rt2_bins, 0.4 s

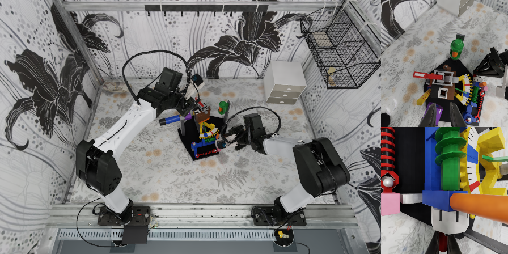R 336 -119 55, 45 56 -69, 74 20 64, 11. L 377 33 250, 43 -57 -70, -80 -59 -1, 16. Camera -125 39 903, 52 1 -86, 0 -100 -1

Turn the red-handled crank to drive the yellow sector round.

0 132 129 135 128 128 128 255 128 128 128 128 128 128 210
